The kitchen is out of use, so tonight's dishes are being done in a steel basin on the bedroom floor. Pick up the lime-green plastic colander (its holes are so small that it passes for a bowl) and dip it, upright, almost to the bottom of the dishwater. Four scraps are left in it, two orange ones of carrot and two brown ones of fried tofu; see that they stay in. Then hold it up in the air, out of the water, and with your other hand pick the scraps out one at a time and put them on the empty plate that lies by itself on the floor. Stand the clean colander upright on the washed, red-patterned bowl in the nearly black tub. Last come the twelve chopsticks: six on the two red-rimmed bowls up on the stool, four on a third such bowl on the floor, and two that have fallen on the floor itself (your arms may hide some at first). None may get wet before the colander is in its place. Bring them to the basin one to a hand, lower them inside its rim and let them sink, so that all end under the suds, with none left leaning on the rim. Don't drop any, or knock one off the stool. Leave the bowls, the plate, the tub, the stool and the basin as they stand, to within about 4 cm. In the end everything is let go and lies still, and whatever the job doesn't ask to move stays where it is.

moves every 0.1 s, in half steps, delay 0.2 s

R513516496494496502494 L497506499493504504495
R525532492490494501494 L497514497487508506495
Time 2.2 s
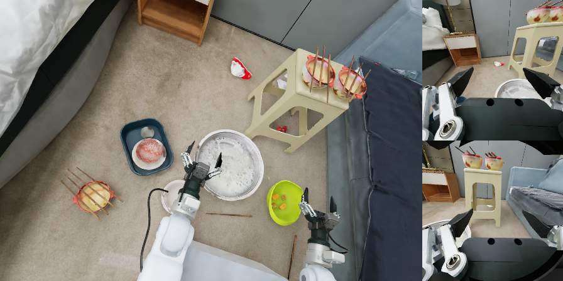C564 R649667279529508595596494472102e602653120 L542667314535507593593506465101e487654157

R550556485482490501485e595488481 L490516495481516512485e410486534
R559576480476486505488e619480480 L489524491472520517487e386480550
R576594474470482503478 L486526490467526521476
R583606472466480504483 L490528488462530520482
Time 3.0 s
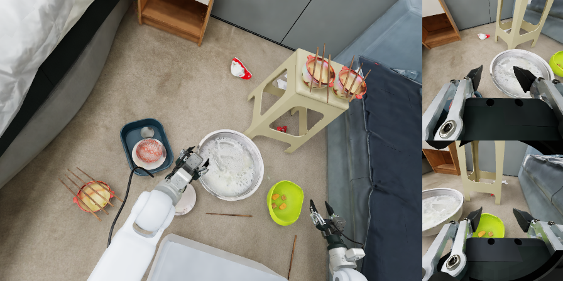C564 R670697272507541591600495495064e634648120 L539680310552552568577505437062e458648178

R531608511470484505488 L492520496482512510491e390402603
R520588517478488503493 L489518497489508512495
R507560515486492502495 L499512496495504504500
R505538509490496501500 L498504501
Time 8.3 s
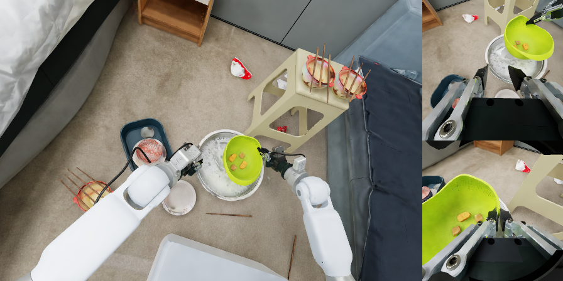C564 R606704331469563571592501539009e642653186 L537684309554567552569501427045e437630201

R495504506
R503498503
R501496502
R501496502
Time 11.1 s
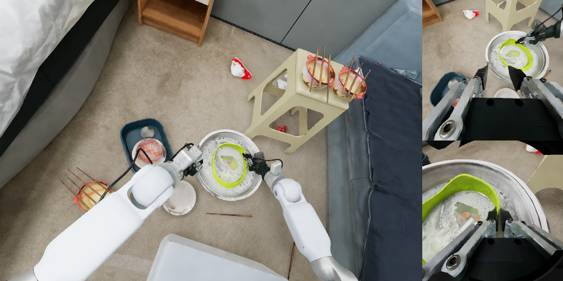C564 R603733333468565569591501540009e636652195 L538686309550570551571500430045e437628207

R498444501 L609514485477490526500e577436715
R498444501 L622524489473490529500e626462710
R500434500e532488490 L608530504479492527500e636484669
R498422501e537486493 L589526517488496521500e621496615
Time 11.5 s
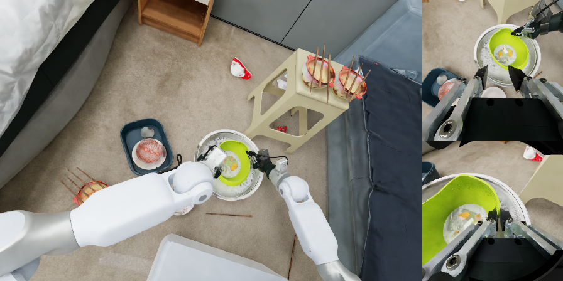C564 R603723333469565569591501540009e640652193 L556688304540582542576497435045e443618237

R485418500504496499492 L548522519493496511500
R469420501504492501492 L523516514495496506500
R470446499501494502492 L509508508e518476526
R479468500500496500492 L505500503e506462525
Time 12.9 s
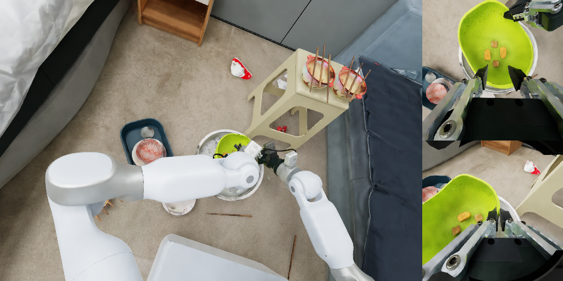C564 R597703332466564569590501544009e647648193 L575696307529590533579497438045e466613263

L536578522490494488500e538500520
L525566528496496493500
L520562523
L519564519
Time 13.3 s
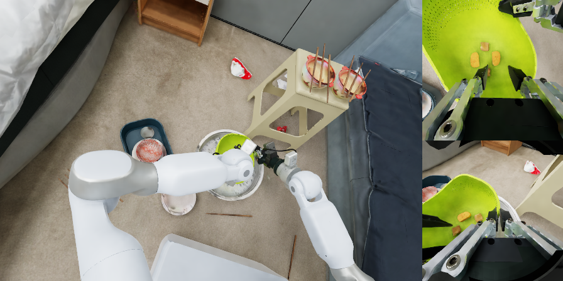C564 R597703332466564569590501544008e647648193 L584709310538588527580484442045e472616265

L512546513e534500515
L505532509e524490516
L501512510501500502481
L501502504500500500481
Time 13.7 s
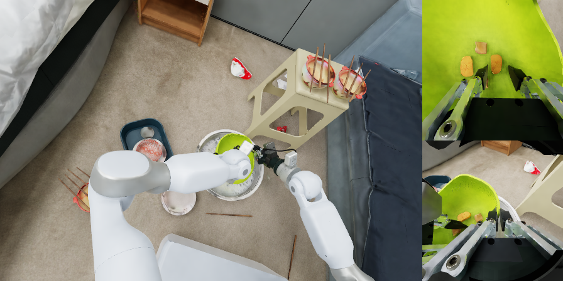C564 R597703332466564569590501544008e647648193 L588720313539588527580482443045e479619267

L499500498500500500478
L499502498500500500488e505484509
L499502498500500500493e505484509
L499500498501500502494
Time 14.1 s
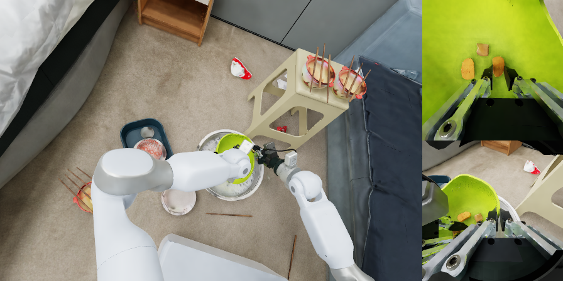C564 R598703332466564568590501544008e647648193 L588721314538588527580483443024e480618268

L501500497500500500494
L501500497500500500504
hold
hold
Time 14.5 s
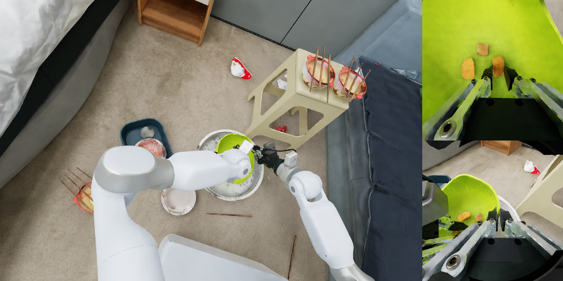C564 R598703332466564568590501544008e647648193 L588721314538588527580483443024e481616269

hold
hold
hold
L492482494
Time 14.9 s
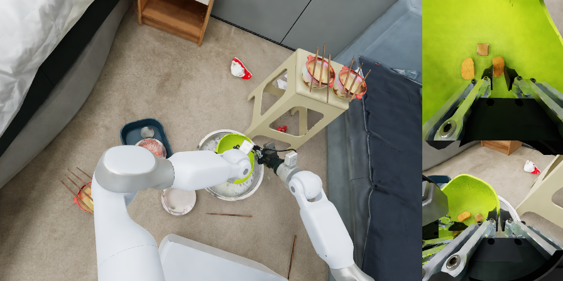C564 R598703332466564568590501544008e647648193 L588721314538588527580483443024e480615269

L484462488
L473428479
L469404474
L454390460
L439388446
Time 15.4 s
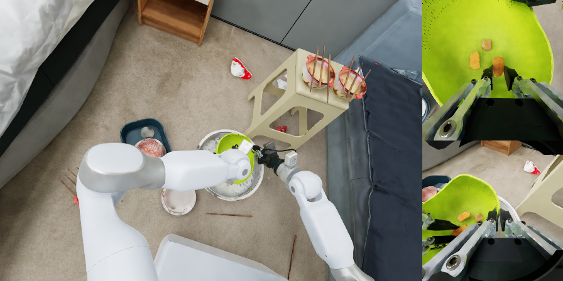C564 R598703332466564569590501544008e647648193 L582712310537589527581484444024e473611268

L416426430e401442457
L402462419500502500500e400450441
L391514410
L399538416501500502500
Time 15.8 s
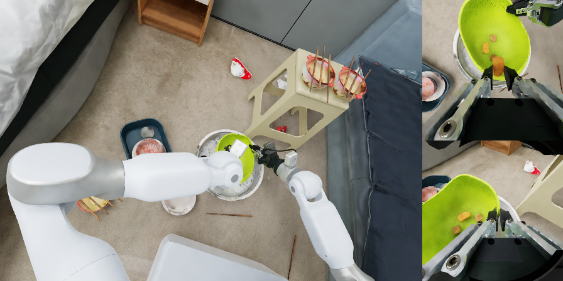C564 R598703332466564569590501544008e647648193 L566695300537589528581484444024e455601261

L415584428
L439610446
L446632460
L447640472
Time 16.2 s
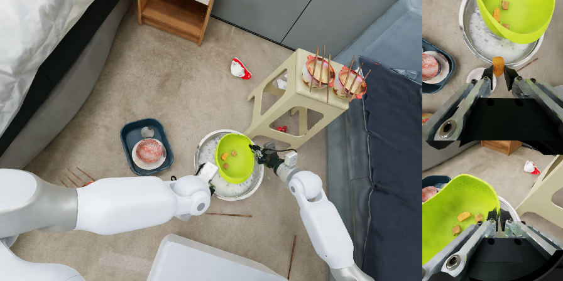C564 R598703332466564569590501544008e647648193 L548705286536589528581485443024e441598249

L455636476e512558486
L454630479e514560483
L463606488
L474586496
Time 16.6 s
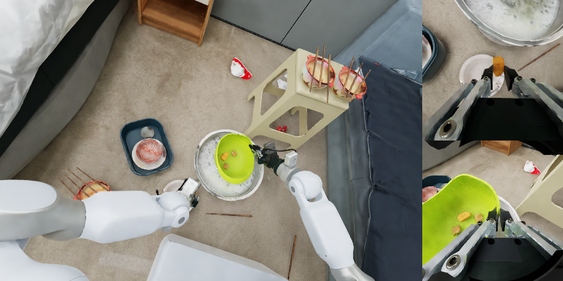C564 R598703332466564569590501544008e647648193 L539732278536589528581484443024e443607247

L485572500
L487568500
L490548503
L490532503
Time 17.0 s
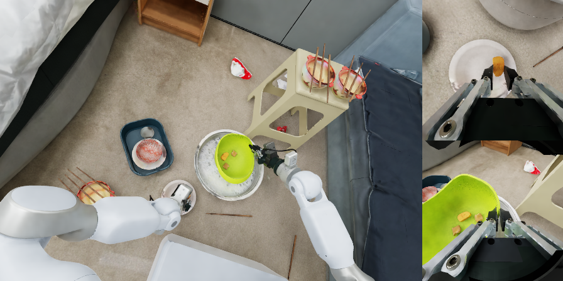C564 R598703332466564569590501544008e647648193 L536749277536589528581484444024e447615246

L495514506500500500514
L499506503500500500514e498508492
L497480503500500500511e486494490
L497458503
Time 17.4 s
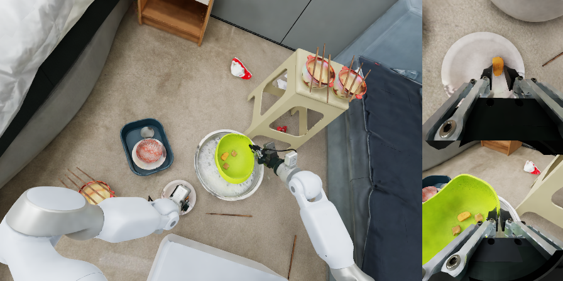C564 R598703332466564569590501544008e647648193 L535755277536589528581485444030e449618246

L507422510
L519396513
L535374527
L546364534
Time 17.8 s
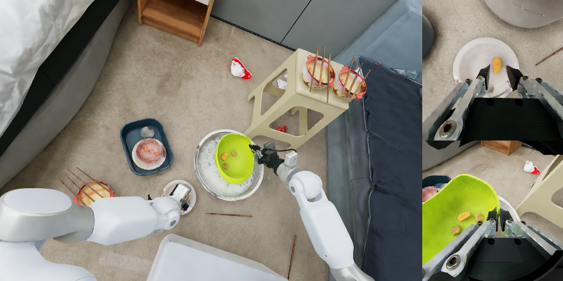C564 R598703332466564569590501544008e647648193 L534744277535590527582485444037e444613245

L555358542e481468493
L550358541e486474494
L555368544
L561372554502502499500
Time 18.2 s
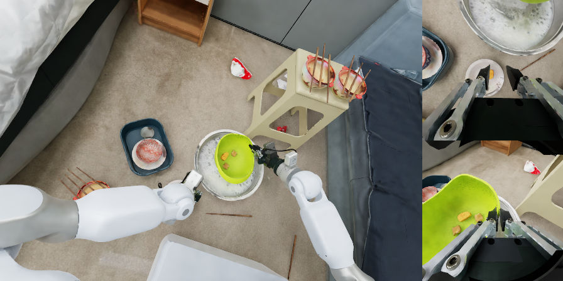C564 R598703332466564569590501544008e647648193 L541718284535590527582485444037e440604245

L580400576501504504500
L595426592502506506500
L598464602500506508500
L590488608499504509500e613500589
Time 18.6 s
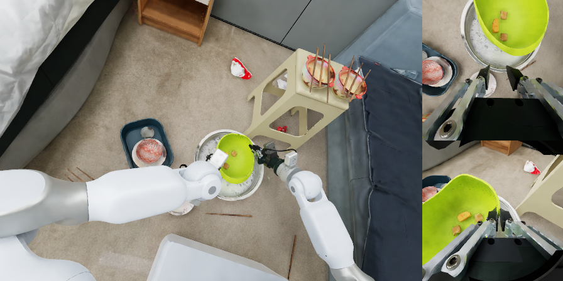C564 R598703332466564569590501544008e647648193 L556696295533591525581486442037e447603252

L573502593499502509505e602484573
L553502582500502508505
L533506553
L520502538499498504500
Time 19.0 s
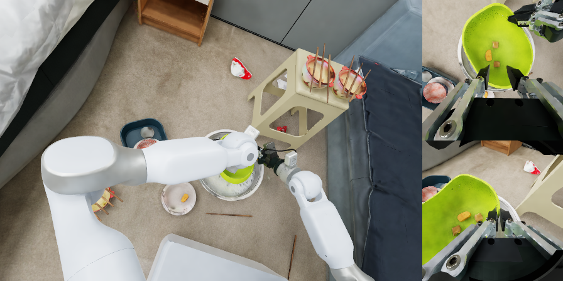C564 R598703332466564569590501544008e647648193 L574693312529593522578490439039e467603268

L505504517e522474516
L503498510e507480508
L496500508
L499500504
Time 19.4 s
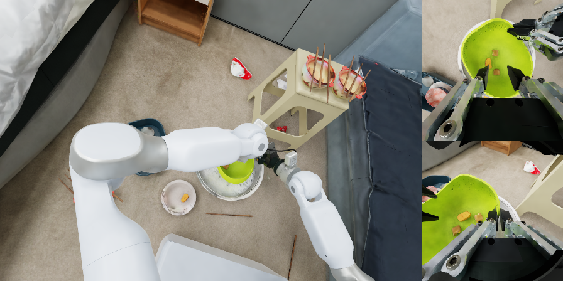C564 R598703332466564569590501544008e647648193 L578694317527594522578491439041e475599273

L499498504
L499498504
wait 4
L504518505503500497500
L509538508506500494500
L510568505508500493500
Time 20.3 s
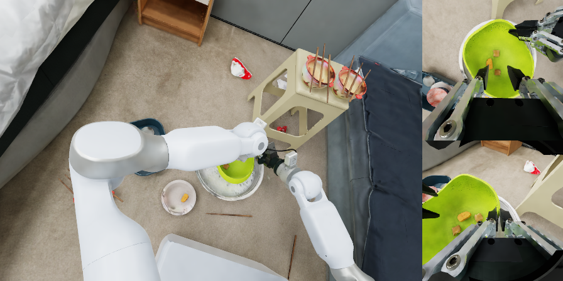C564 R598703332466564569590501544008e647648193 L579694319528593522579491439041e476599273

L517584507510502493500e525514505
L517582507505502496500e535508510
L512566517504500501500
L515556522
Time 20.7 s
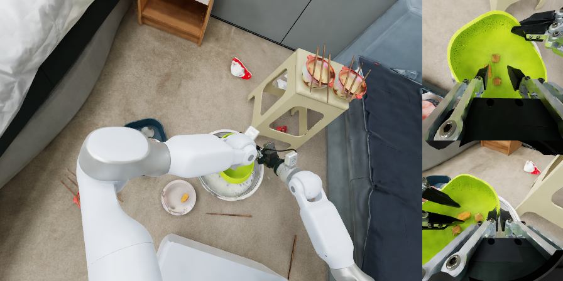C564 R598703332466564569590501544008e647648193 L582707320533590528578491438041e478603273

L515562514
L509544514
L501528510e523498507
L499514504500500500484e515488508
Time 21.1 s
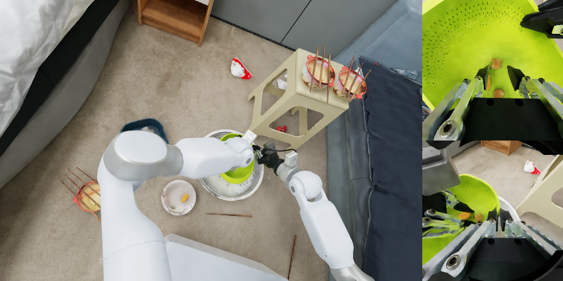C564 R598703332466564569590501544008e647648193 L586718324534590529578491438041e485607274

L503504501500500500484
L501500502500500500481
L499502498500500500489
L499502498500500500494
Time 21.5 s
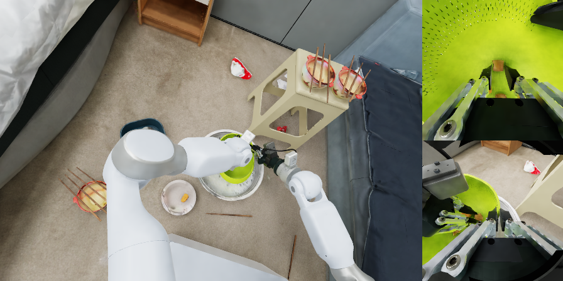C564 R598703332466564569590501544008e647648193 L586720325533590529578491438027e488606275

L499502498501500502495e506490505
L499502498501500502495e506490505
L499500498500502500495
L499500498500500500505
